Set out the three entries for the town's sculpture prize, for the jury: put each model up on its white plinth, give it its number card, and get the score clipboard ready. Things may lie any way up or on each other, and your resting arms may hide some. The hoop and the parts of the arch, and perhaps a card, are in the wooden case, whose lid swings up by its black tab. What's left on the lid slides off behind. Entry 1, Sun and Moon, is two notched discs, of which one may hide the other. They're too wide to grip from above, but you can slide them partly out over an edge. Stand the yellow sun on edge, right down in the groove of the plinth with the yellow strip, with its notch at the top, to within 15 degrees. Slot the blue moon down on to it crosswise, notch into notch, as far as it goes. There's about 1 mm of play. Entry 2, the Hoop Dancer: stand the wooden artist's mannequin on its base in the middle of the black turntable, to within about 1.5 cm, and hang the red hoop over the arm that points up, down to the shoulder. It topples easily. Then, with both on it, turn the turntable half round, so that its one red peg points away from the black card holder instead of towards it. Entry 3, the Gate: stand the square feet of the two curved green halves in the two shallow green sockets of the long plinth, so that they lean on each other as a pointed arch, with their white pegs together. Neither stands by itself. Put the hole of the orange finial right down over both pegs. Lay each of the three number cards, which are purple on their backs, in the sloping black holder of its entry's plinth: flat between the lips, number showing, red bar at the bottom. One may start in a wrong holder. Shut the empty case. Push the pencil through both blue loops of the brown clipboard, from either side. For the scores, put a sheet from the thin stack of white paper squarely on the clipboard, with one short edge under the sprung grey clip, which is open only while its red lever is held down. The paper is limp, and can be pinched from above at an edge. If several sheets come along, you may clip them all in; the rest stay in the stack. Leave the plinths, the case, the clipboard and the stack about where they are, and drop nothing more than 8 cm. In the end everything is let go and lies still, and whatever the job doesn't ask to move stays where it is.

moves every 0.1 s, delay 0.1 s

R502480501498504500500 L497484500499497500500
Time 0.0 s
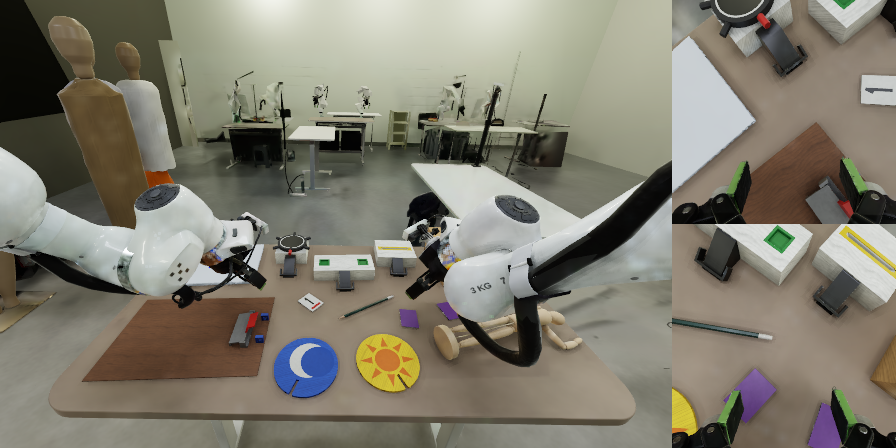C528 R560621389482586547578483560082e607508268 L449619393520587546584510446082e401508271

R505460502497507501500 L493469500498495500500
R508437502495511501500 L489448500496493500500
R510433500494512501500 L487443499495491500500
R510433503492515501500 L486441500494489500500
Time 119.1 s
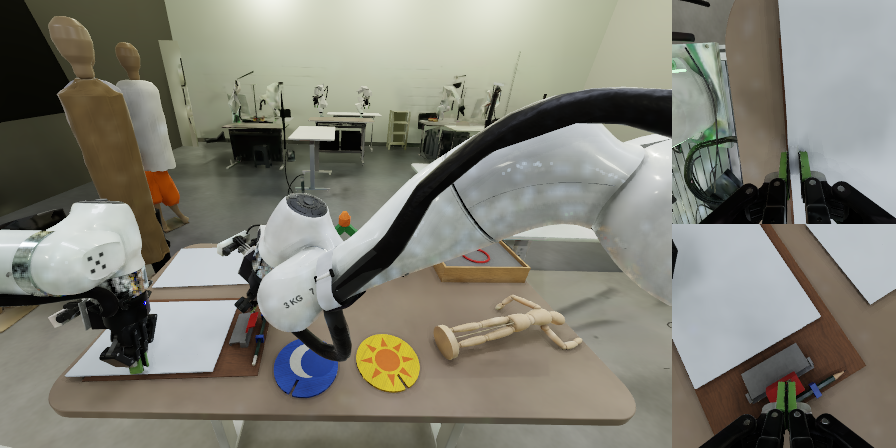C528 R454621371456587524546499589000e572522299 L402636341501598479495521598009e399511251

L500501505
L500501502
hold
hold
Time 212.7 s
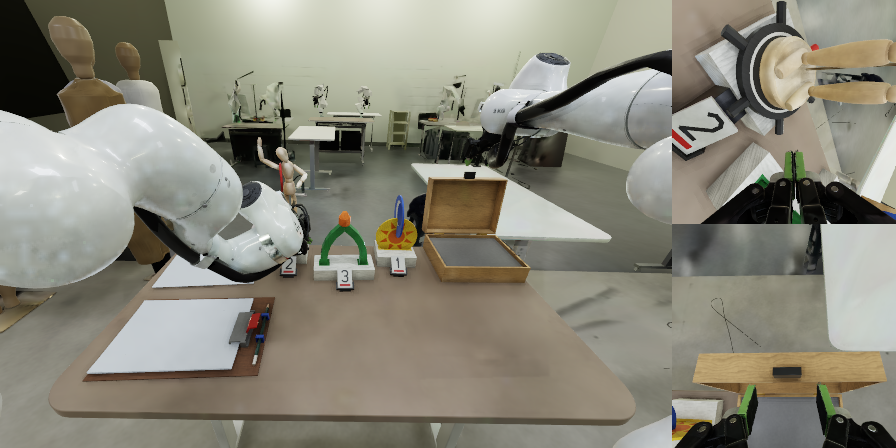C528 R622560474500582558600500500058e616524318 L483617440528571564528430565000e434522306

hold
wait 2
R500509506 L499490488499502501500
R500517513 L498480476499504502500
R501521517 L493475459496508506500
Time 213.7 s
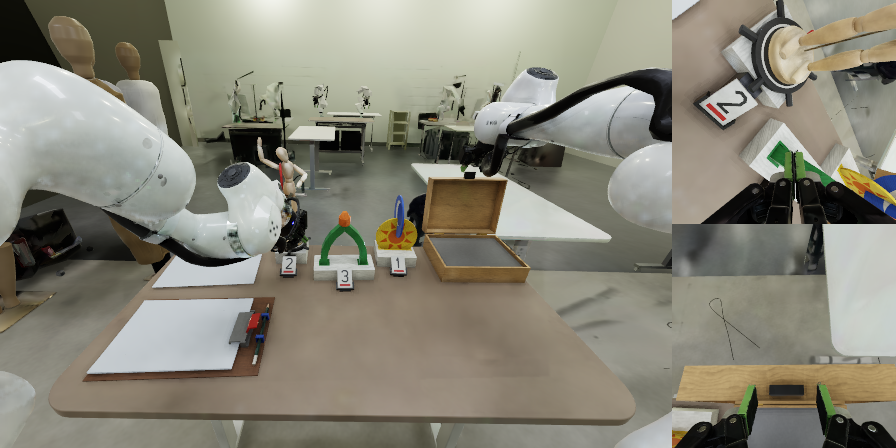C528 R622568479500582557600500500058e616528323 L481608425529576558543436563000e423513295

R501503503 L493492477496506504500
L492494480498505504500
R500502502 L488492464496508508500
R500502502 L491491471497507507500
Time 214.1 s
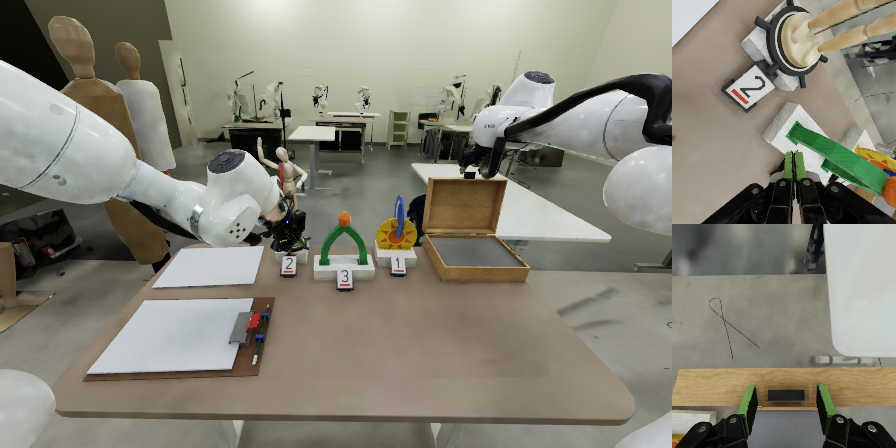C528 R622569480500582557600500500058e617529324 L479605415528581551554443562000e404510293

R500503504 L489479463495512510540
R501503504 L486479455494518515540e454504483
R501502502501500499460 L485469444492523519540e450507481
R500501501501500499460 L479466450492525520540
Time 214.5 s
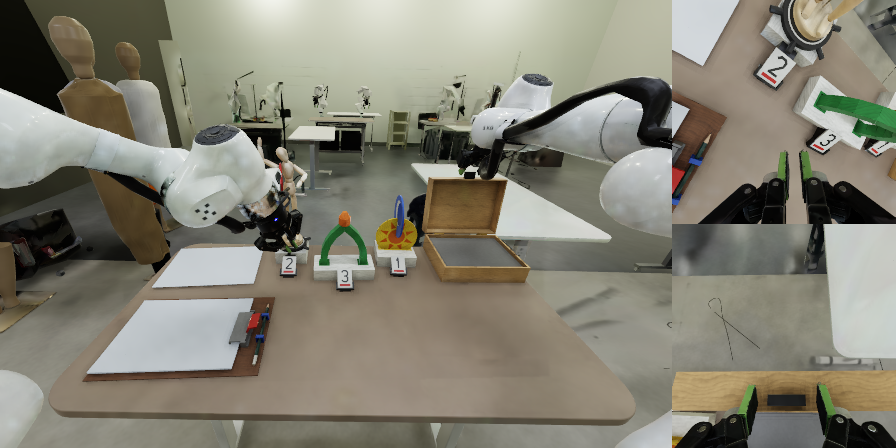C528 R622571481500582557600500500057e617530325 L474596398522589540575458551015e383511289

R500500500500500500460 L481469457492526519535
R500500499500501500460 L483466460493527517526
R501499499500501500462 L481464466494528515518
R501499499500500500463 L480464469494529514510e489504497
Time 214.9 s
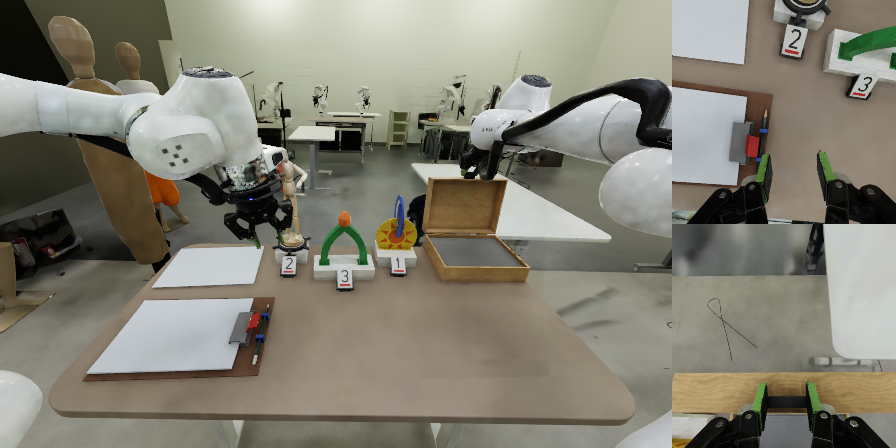C528 R622571481500582558600500500038e617530325 L465582381509596525597486519048e370515286

R500500499500500500463 L482463483495530511500e494503500
R501500499 L482462493495531508500
R501500499 L486471518497526503500
L491480535498521500500
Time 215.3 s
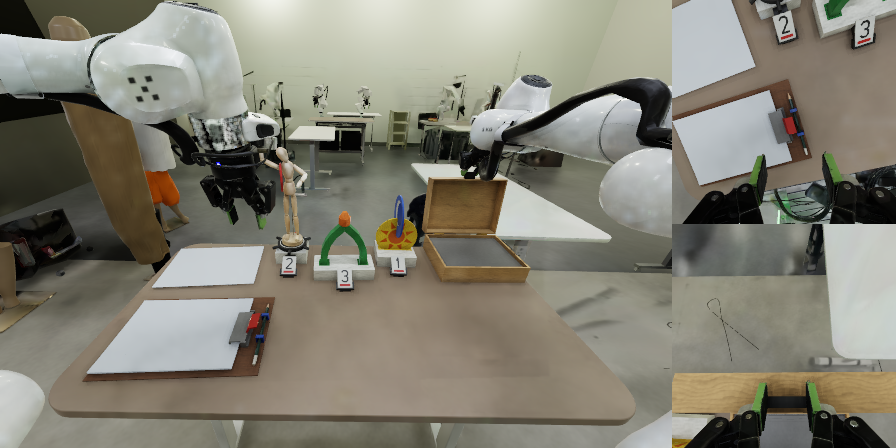C528 R622571481500582558600500500038e616530325 L457567376504598517597501476054e367516286

R500500500 L497491537500514499500
L500493526500509500500e516495508
L502496510500505499500e509496501
L502500504
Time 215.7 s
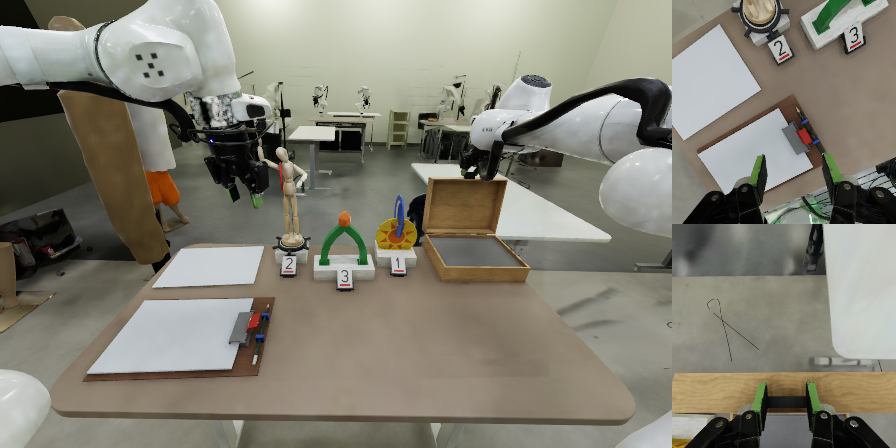C528 R622571481500582558600500500038e616530325 L455561388507598516591500459054e369516291

L502502499
L502502498
L502502498
L502501499
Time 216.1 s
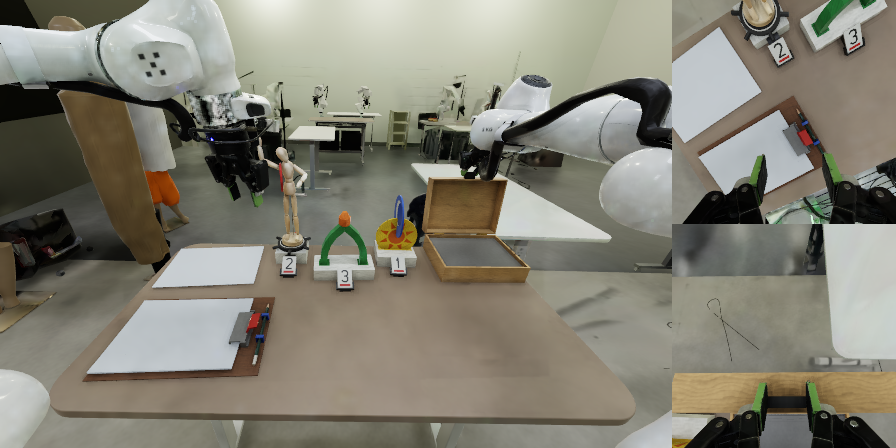C528 R622571481500582558600500500038e617530325 L455562389508598516591500458054e370515291

hold
hold
hold
R500498492
R500497484
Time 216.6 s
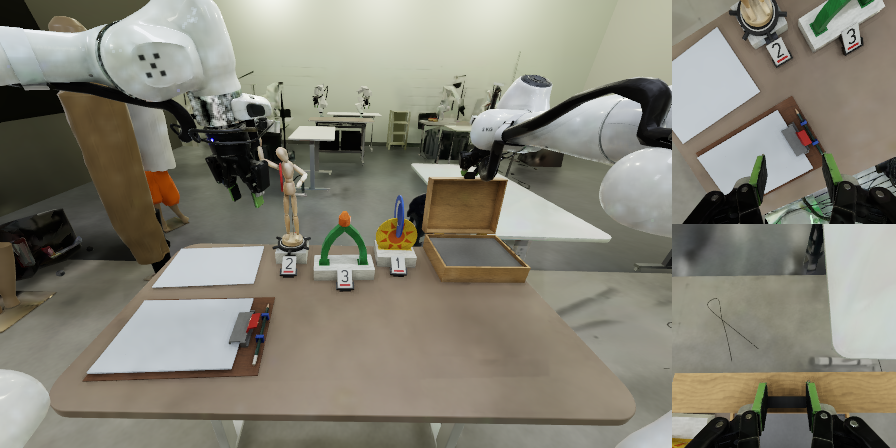C528 R622571481500582558600500500038e616529324 L455562389508598516591499458054e370515291

R500497474
R500498471
R500499469500500500490
R500501468
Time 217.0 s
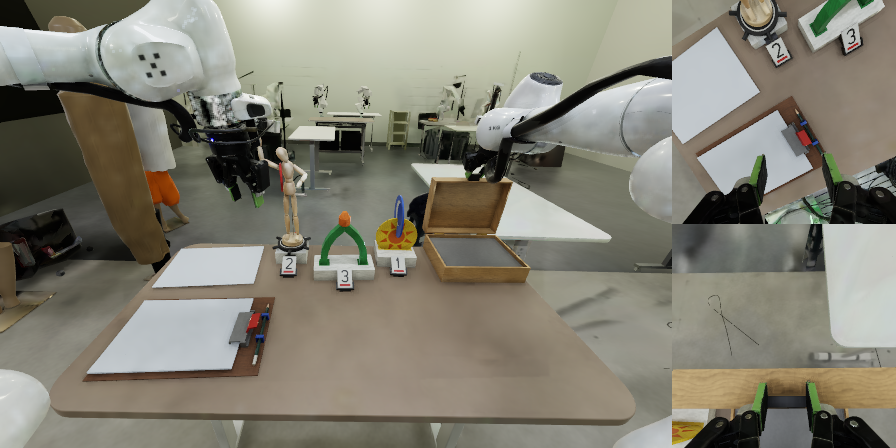C528 R622570471501582557600500500038e616522316 L455562389508598516591499458054e370515291

R499503467499500500490
R499504468
R499506468
R499508468
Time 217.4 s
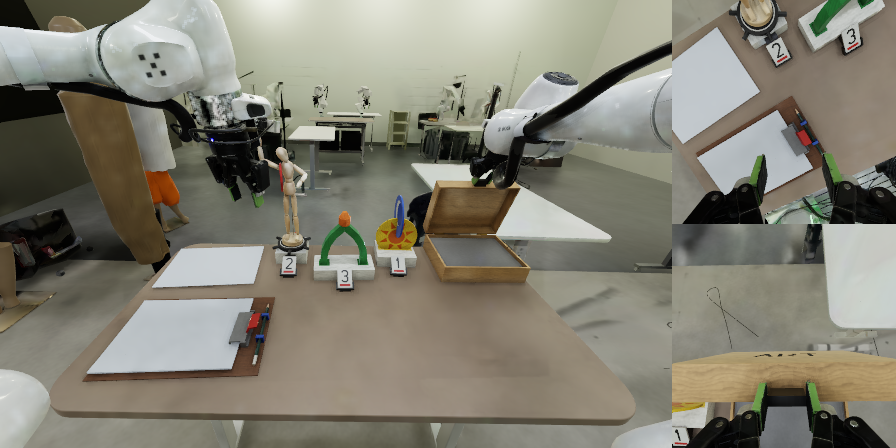C528 R622572457501583556600499499038e613515303 L455562389508598516591499458054e370515291

R499510468500500500490
R499511469
R499513471499500501490
R499515471
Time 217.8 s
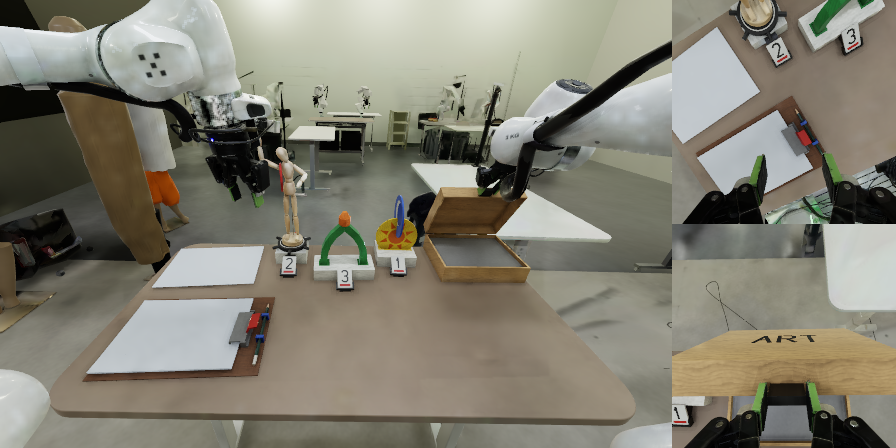C528 R622576446501583555600499499038e610512294 L455562389508598516591499458054e370515291

R499517471
R499518472500499500490
R499520473
R499521475
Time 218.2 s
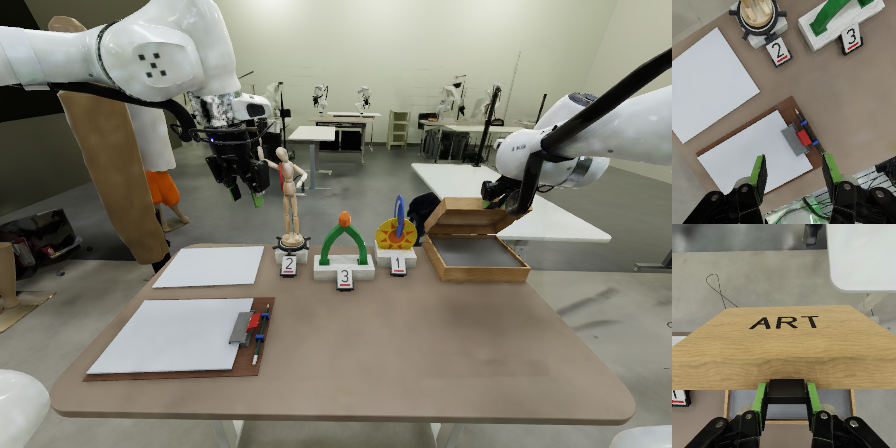C528 R622582435500584554600500500038e607509285 L455562389508598516591499458054e370515291

R499523477500500500490
R499525477
R499526480499500500490
R499528481
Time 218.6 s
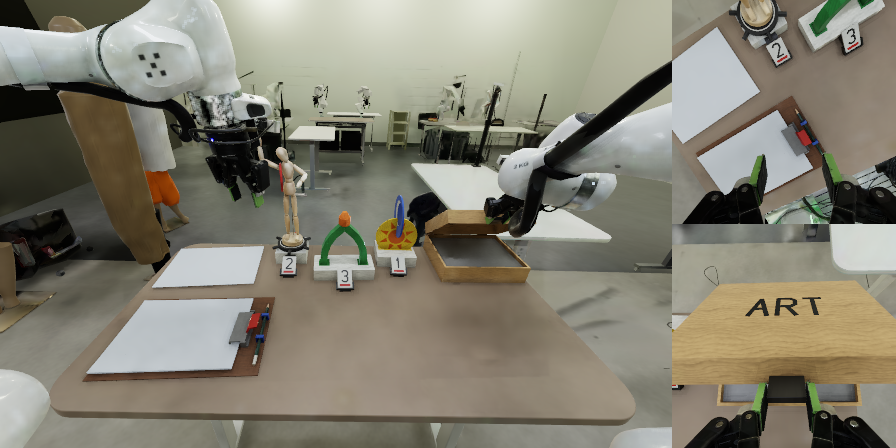C528 R622591426501585553600500500038e605509280 L455562389508598516591499458054e370515291

R499529483
R499529485
R499531487499500500490
R499530489
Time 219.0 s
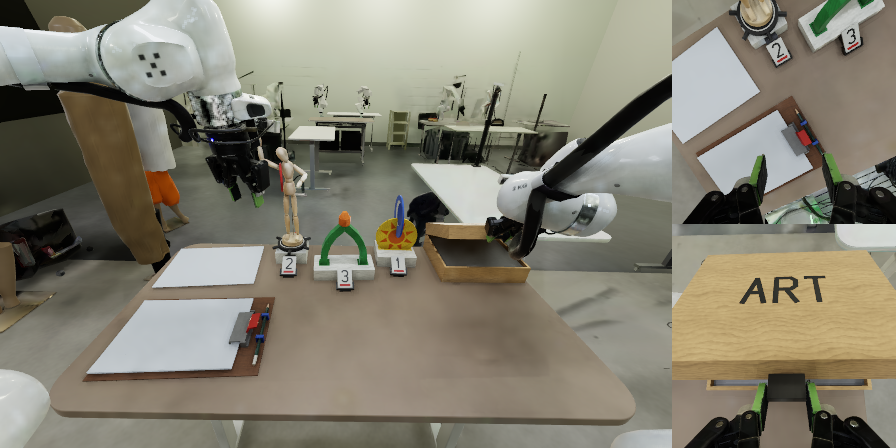C528 R622602419501585552600499500038e605508278 L455562389508598516591499458054e370515291

R499531491
R499532493
R499530495
R500527498500500500490
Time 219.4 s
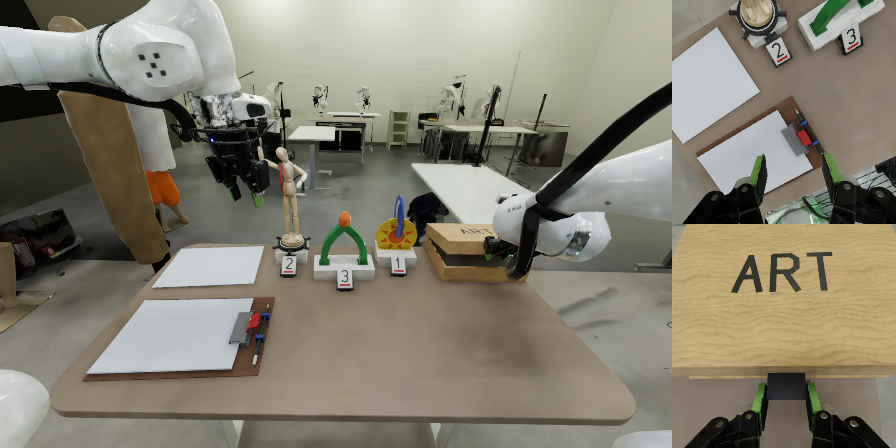C528 R622615414501586551600499500038e606509281 L455562389508598516591499458054e370515291

R500520500
R500517501
R500512502
R500511503
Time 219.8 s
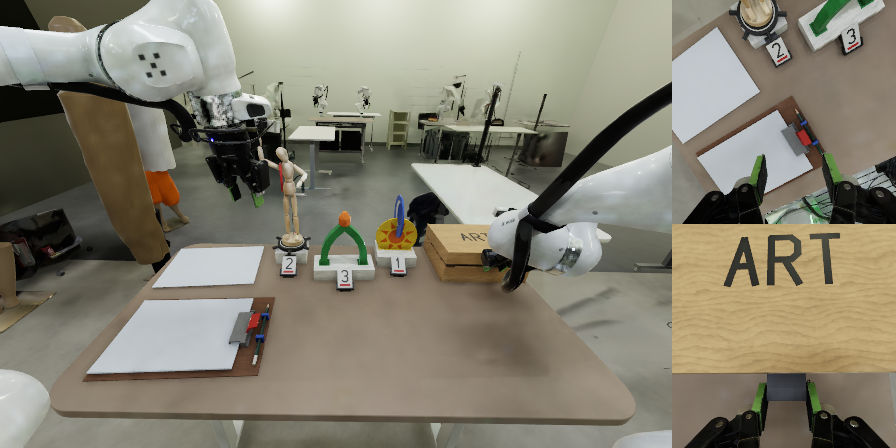C528 R622623413501587550600499500038e607509285 L455562389508598516591499458054e370515291

R500510503
R500509503
R500505503
R500505503
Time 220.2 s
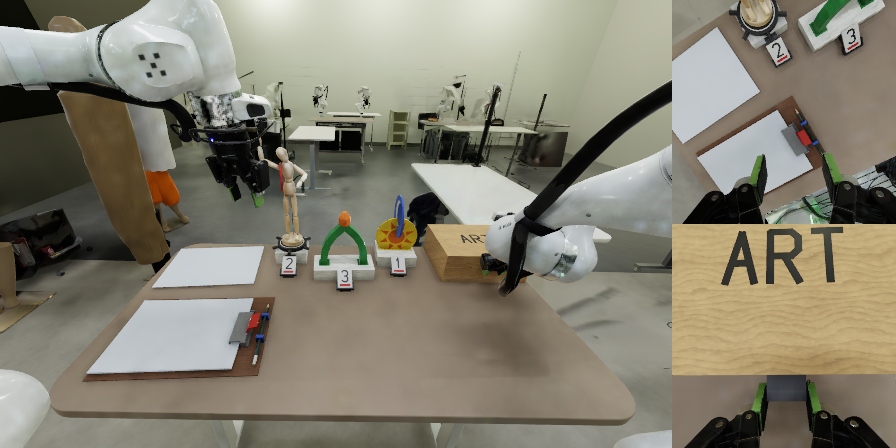C528 R622626413501586551600499500038e608510287 L455562389508598516591499458054e370515291

R500505503
R500505503
R500505503
R500505503
R500505503
R500505503
R500503499
R500502496
R499502492
R499502488
